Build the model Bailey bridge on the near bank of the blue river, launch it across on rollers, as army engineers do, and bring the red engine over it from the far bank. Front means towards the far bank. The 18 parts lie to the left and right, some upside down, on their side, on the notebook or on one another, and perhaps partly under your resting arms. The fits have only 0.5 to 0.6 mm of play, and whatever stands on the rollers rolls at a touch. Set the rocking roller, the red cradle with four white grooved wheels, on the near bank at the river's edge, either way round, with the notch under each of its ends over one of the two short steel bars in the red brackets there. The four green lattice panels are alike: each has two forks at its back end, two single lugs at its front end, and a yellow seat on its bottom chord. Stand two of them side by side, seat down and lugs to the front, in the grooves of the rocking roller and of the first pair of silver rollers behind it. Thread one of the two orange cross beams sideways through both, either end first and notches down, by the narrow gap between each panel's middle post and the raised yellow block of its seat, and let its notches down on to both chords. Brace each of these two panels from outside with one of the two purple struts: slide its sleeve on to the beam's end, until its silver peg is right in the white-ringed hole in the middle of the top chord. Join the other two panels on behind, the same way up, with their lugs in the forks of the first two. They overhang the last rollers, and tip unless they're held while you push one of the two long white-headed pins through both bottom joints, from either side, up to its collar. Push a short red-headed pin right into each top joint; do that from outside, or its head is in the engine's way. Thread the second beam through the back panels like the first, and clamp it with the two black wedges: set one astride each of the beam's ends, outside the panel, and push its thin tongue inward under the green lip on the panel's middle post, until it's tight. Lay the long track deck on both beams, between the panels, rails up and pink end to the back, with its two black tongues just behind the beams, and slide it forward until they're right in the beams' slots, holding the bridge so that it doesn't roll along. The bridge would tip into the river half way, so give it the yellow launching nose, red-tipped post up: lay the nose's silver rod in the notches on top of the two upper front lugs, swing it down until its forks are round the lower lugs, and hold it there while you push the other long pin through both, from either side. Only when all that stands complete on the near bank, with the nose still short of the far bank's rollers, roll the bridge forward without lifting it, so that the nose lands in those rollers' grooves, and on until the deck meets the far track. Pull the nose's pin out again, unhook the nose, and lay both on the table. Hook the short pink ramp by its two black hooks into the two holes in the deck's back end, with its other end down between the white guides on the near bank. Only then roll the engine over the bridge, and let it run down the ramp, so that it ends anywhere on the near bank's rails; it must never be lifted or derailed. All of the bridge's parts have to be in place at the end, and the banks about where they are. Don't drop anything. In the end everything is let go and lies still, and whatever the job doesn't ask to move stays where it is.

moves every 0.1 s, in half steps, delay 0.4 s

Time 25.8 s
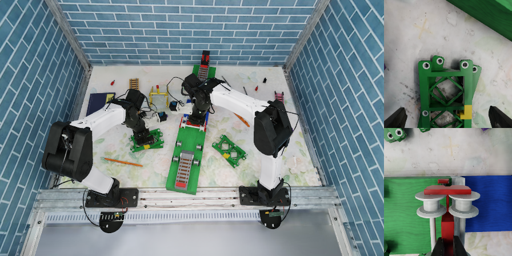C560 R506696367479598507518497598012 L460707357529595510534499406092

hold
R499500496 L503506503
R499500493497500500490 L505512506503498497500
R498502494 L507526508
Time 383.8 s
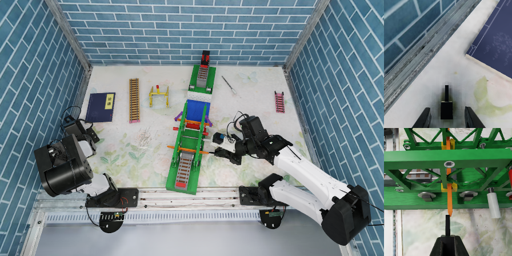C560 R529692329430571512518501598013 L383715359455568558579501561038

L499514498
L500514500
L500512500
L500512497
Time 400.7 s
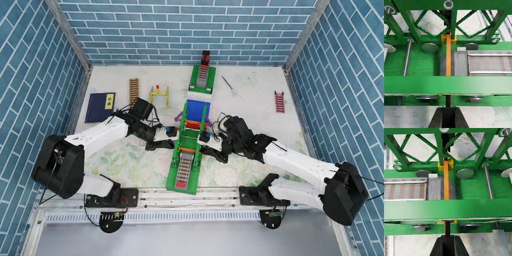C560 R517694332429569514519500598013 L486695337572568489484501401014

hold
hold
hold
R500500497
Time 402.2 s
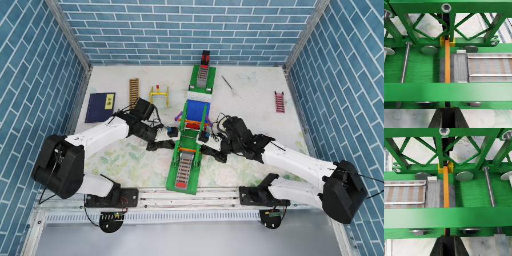C560 R516694332429569514519499598013 L487695337572568489483501401014

R484500500 L513502499
R484498500 L513502499
R484498500 L513502499
R484498500 L513502499
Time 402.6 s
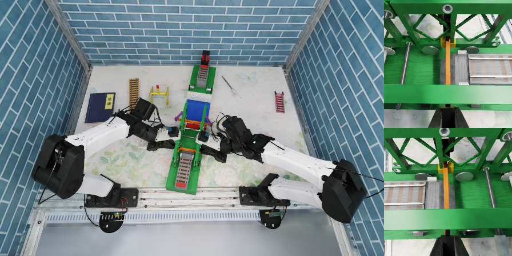C560 R516694333429569514519500598013 L488695337572568489484501401014

R484498500 L513502499
R484498500 L513502499
R484496500 L513502499
R484496500 L513502499
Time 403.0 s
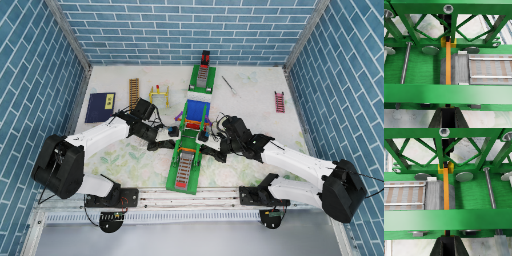C560 R516694333429569514519500598013 L488695337572568489485501401014

R484498500 L513502499
R484498500 L511502498
R484498500 L513502499
R484496500 L513502499
R484496500 L511502498
R484496500 L511502498
R484498500 L511502498
R489500499500494500490 L509502498500506500490
R494502500 L505502496
R496500498 L503502497
R499502498499496498490 L500502497
R499504498 L498502501
R500504500 L497502503
R500506500 L497502503
R499504498
R499504496
R499504496
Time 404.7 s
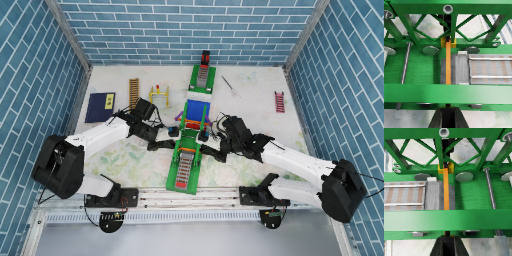C560 R516694333429569514519500598013 L488694337572568489484501401014

R499504498499496498520 L501502502497502500520
R500504497499496498520 L501502502497502500520
R500504497499496498517 L500502500500500500517
R499496498 L501496502
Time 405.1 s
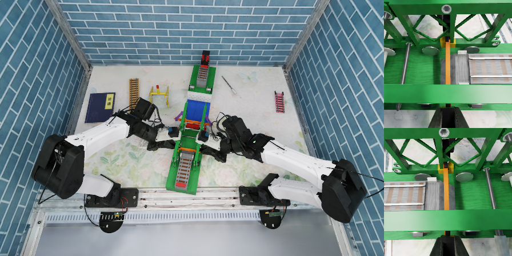C560 R516694333429569514519500598013 L488694337572569489483502401014

R499494498 L503494503
R500494500 L501492504
R500494500 L501494504
R500496500 L501494504
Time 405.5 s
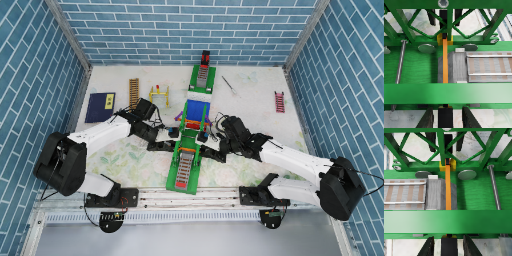C560 R516695332429570512517501599032 L487696336571569487482500402033

R500494503 L503494503
R500494503 L501494502
R504494499500500500500 L499496498499500498500
R509498495499500498500 L496498495
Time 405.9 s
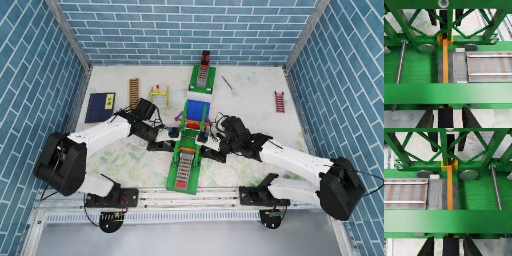C560 R516695332429570511516501599032 L487696337571569487482500402033

R522492489495498497500 L489494494494500502500
R532486485493498495500 L484490490493502501500
R540464491499500498500 L471474491493502501500
R546450495504500502500 L461462492496504501500
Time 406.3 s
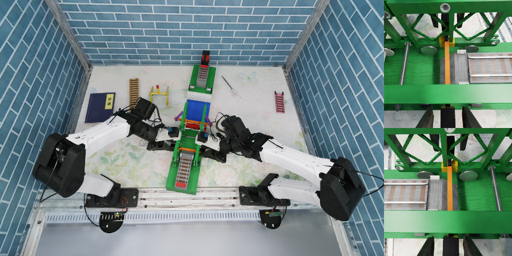C560 R516695332429570511516501599032 L487695337572569488482502402033

R534464494 L446456502497504503540
R521488490 L437460507498502504540
R508510485493496495500 L427474514495498507525
R505516488493498495500 L424486513492496509505
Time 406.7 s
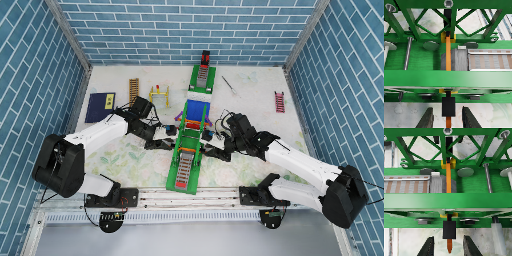C560 R520690332429569512517501598032 L484693338571569489484500401033

R503512492495498497500 L435496511491498508500
R502510496 L437502516491496511500
R502508496 L433506521491492514500
R502508499 L424504529492488515500
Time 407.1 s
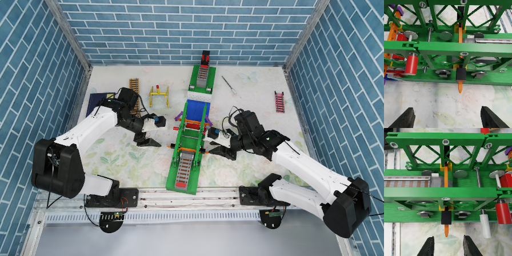C560 R523686332428568513517499599032 L474686344571570495489504401075

R502504499 L445506516492492512500
L446510518493490514500
L442510522492486515500
L431506536493480517500
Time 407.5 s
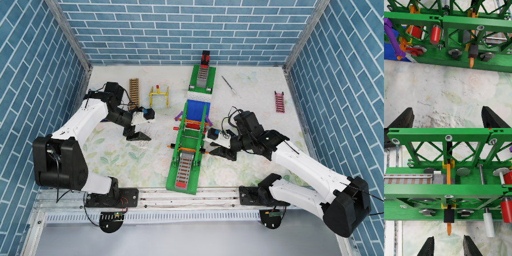C560 R523686331429569512516500599032 L463683350569572500497504400076

L443508529493484514500
L446512526492480512500
L440512529492476512500
L438510533492474512500
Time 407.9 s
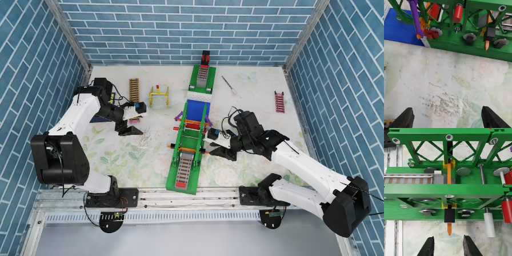C560 R523686331429569511516500599032 L454682356565575508506505400076

L432510544495466512500
L432512546495462512500
L447514536495468510500
L445514540497464508500
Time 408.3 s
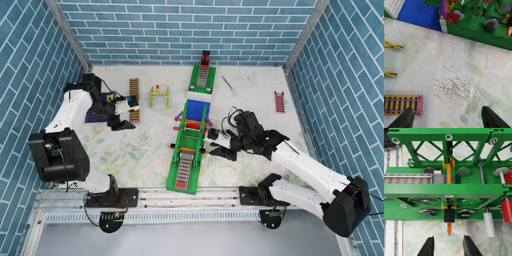C560 R523686331429569511516500599032 L445681362560578516517507402076

L446514545499460508500
L440514550501452507500
L440516550502448506500
L444518546503448503500
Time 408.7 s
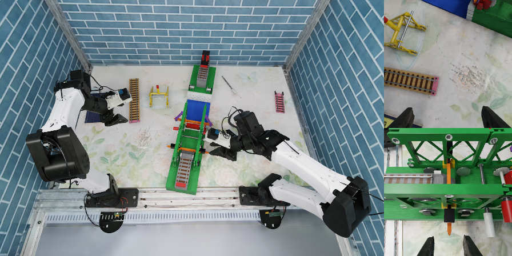C560 R523686331429569511516500599032 L436681369553580527534510406076

L448518540504446502500
L455514539507446502500
L460512540511446501500
L465512539513446499500
